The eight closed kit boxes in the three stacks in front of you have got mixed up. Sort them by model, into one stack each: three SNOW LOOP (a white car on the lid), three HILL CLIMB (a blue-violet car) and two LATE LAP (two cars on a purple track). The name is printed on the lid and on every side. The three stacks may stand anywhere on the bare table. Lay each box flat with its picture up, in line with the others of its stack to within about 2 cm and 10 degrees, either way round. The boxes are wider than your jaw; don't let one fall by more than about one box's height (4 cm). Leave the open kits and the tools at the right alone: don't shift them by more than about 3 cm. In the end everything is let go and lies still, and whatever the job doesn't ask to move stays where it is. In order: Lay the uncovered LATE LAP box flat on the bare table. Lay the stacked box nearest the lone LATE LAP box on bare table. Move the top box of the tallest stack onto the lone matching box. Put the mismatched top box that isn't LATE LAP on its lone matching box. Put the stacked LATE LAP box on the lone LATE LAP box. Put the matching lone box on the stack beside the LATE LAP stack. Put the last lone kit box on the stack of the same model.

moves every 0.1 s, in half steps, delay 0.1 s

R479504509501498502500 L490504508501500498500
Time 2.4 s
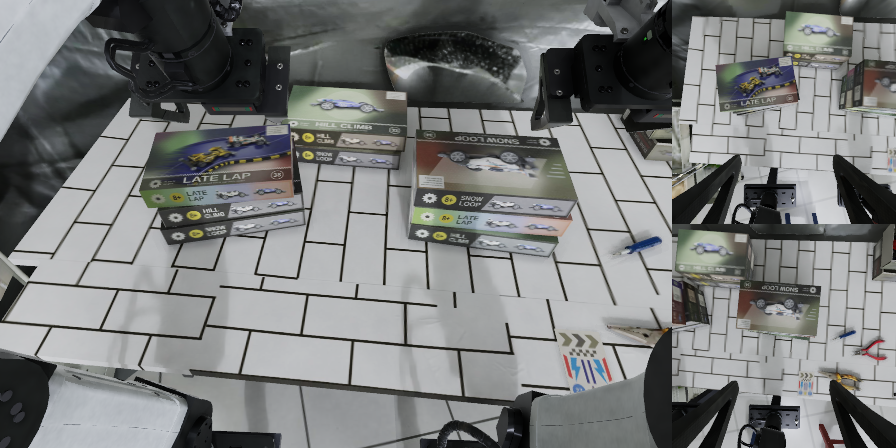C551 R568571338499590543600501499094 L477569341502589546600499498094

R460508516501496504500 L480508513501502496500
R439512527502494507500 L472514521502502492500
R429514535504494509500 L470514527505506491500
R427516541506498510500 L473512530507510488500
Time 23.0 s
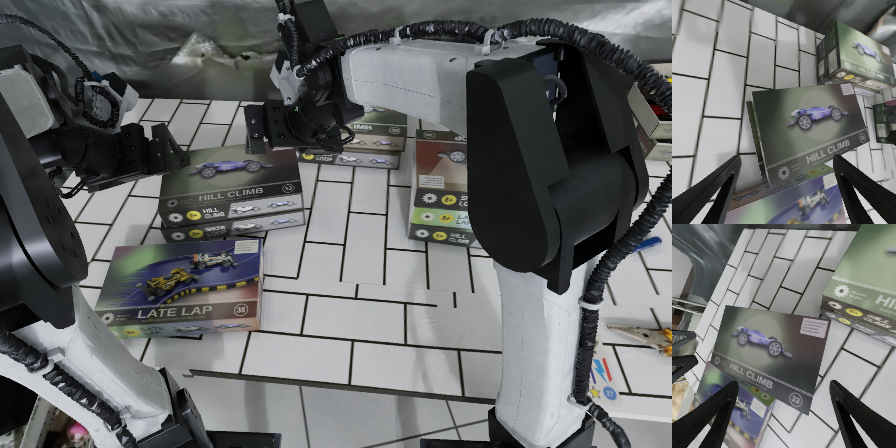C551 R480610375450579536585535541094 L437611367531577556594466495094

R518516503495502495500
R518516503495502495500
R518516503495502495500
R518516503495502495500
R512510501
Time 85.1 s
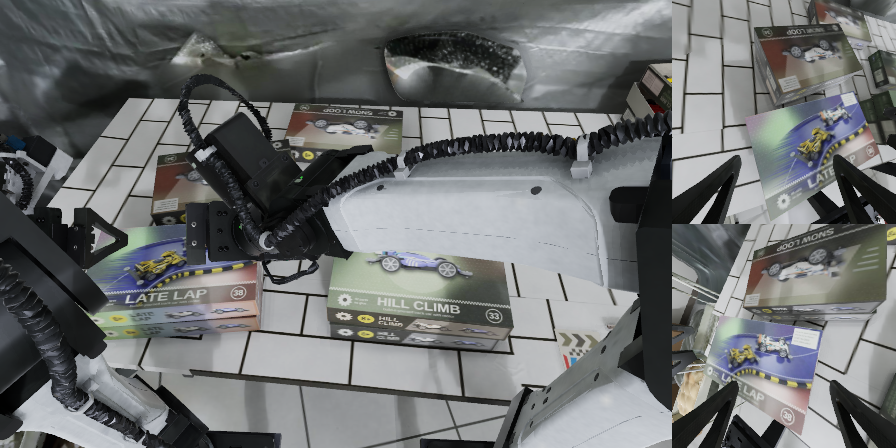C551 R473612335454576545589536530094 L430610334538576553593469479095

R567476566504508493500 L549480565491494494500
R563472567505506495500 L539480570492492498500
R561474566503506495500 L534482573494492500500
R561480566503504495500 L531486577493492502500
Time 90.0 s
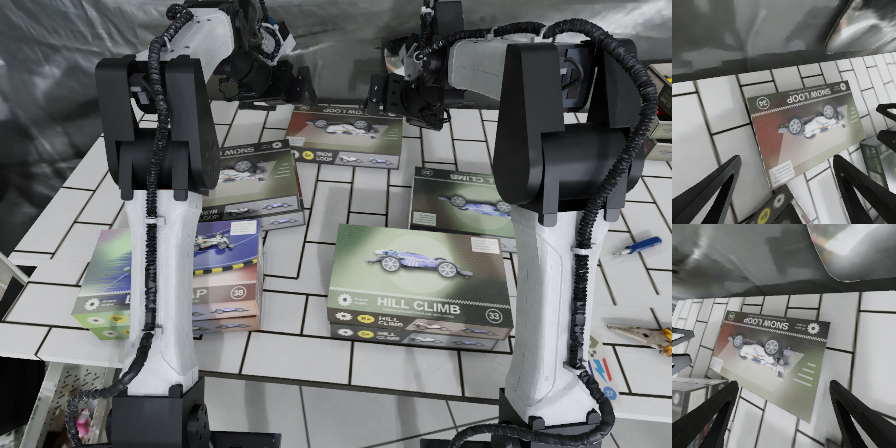C551 R527620412464574556593535514094 L484620419548579539587466463094

R522518495493506496500 L497520495493494504500
R522518495493506496500 L497518495493494504500
R522518495493506496500 L497518495493494504500
R520518495493506496500 L497518495493494504500
R520516495493506496500 L497518495493494504500
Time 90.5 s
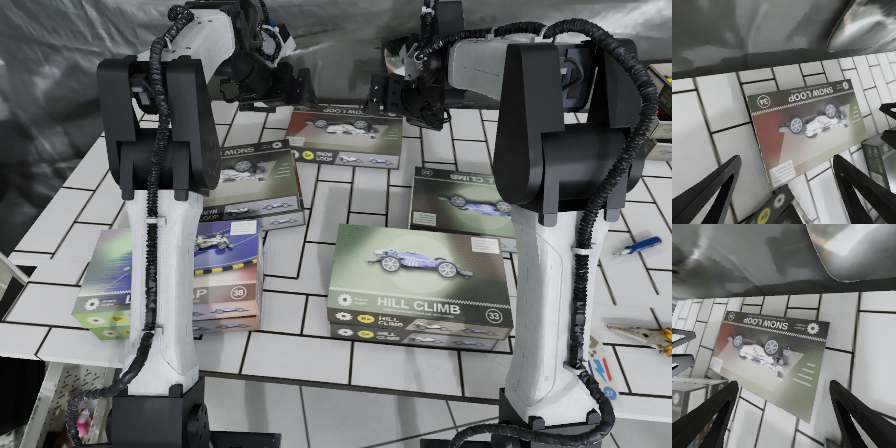C551 R527620412464575556593535513094 L484620419547579539587466464094

R516516496493504496500 L499518496493496502500
R514516495493504496500 L499518496493496502500
R512516495493504496500 L499518496493496502500
R511512497495504495500 L499518496493496502500
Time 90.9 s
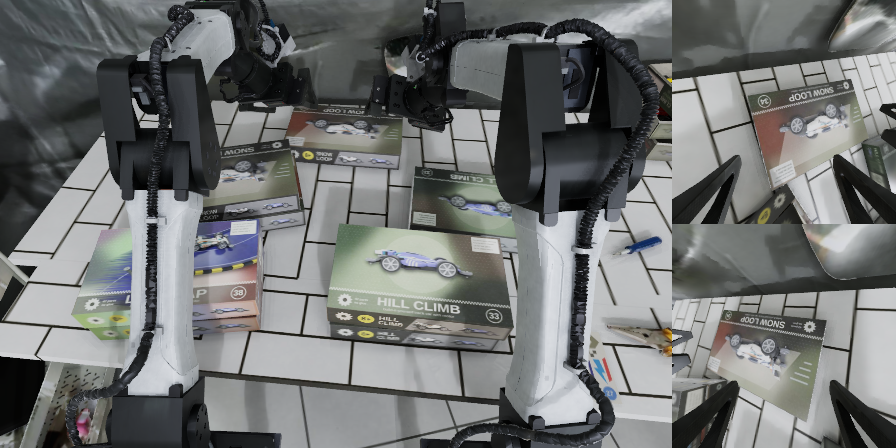C551 R528621412464575555593535513094 L484620419547579539587466464094

R511510499495504495500 L499518496493496502500
R511510499495504495500 L499518496493496502500
R511508499497504495500 L499516496493496502500
R511508499497504495500 L499512496495498503500
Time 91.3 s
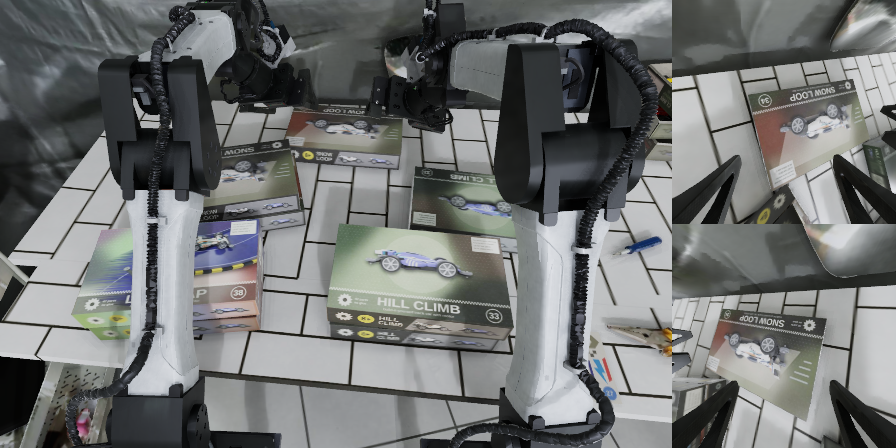C551 R528621411464576555593535512094 L484621419546580538588466466094

R511506499497504495500 L499508496
R513508499497504495500 L499506496
R511508499497504495500 L499506496
R511536499497504495500 L499532498
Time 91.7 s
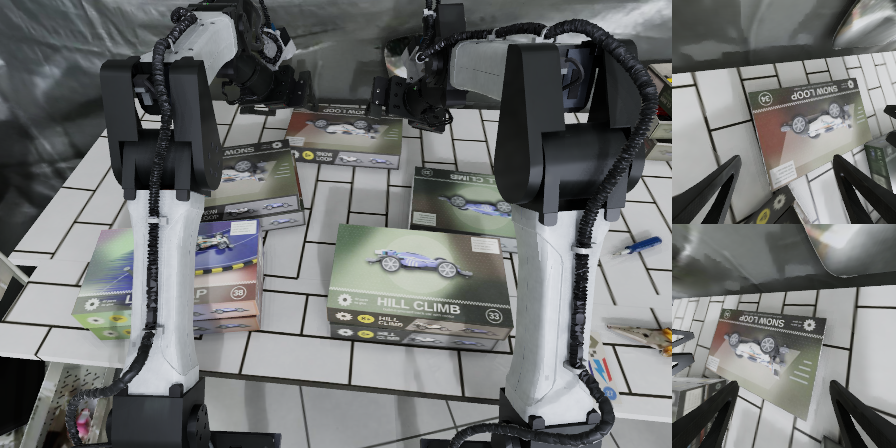C551 R528621411464576555593535512094 L484622419545581538588466466094

R511564499497504495500 L499560498
R508592500497504495500 L502584499
R506608502497504495500 L504584507
R498590506 L512560516510500501500
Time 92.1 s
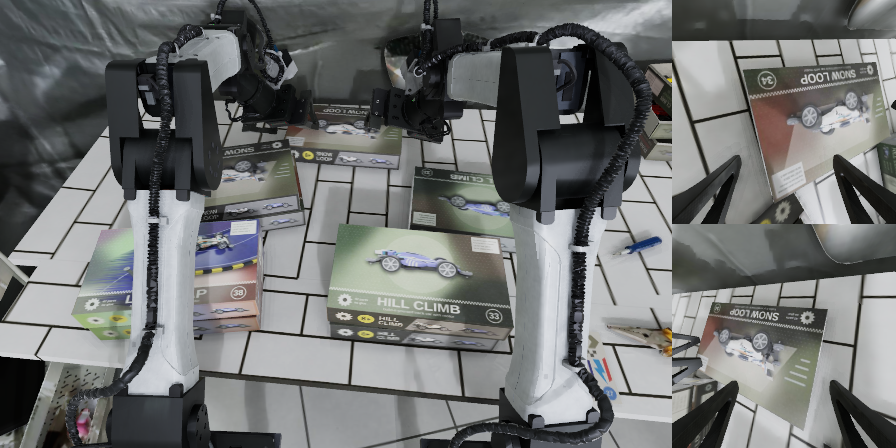C551 R528632410464578552593535511094 L484634415545583533588465468094

R491562512505504497500 L517544521513500499500
R482532514507504496500 L524530517510500501500
R475534508501504496500 L530530506
R463528498499502498500 L538528496499502502500
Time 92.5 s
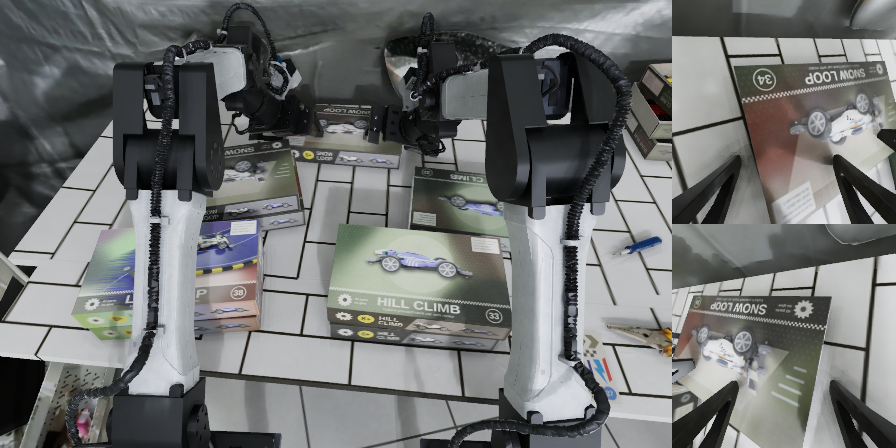C551 R527635413464575555593536512094 L487636418548579538587464466094

R454524494498498499500 L545524487498504501500
R447514490497492503500 L549516478495508497500
R443504489498488506500 L553510471493512494500
R437496487500486508500 L561504467492516490500
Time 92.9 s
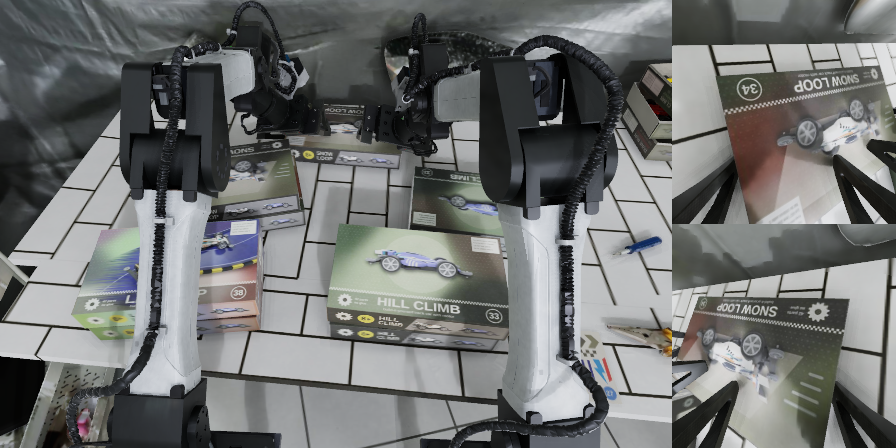C551 R525636413463574556592536513094 L489636419548579539587464466094

R429488485499482510500 L568496464491518487500
R428466489501482511500 L569476467493520486500
R428444491505482512500 L568454471495520486500
R428416491505482512500 L567424472497518487500
R429388494507482512500 L566398476500518485500
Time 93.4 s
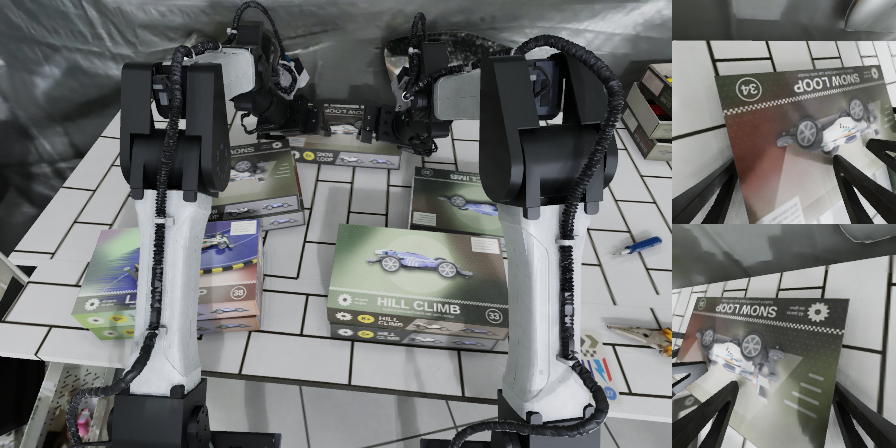C551 R524635412463576554592536512094 L489635417547581536587464467094

R429392494509482513500 L567406481502520484500
R432408492510484511500 L570422479502520484500
R433428486508484510500 L571446473501520482500
R433436486508484510500 L572458472501520482500
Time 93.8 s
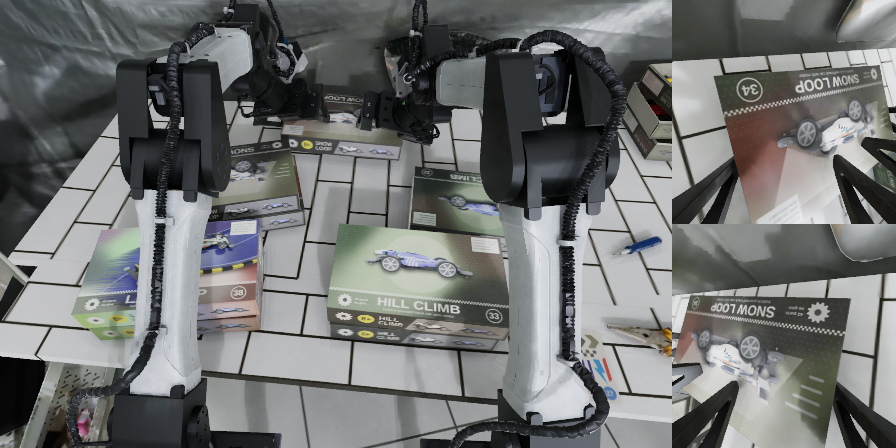C551 R524630413463576553592537513094 L489628418546581536588465467094

R432434490510484511500 L571458475503520482500
R432432492511484511500 L570458477503520482500
R431430494513484512500 L570458477503520482500
R431430496513484512500 L570456479503520482500
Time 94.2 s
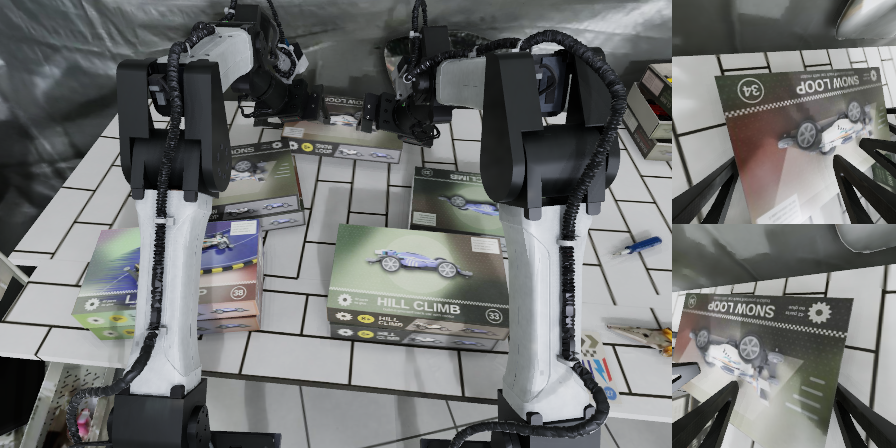C551 R524630412463577552592537512094 L489628418546581536588465467094

R433430496514484510500 L570456479503520482500
R431430496514484510500 L570456479505520483500
R433428496516484510500 L569454481505520483500
R432428498516484510500 L569454481505520481500
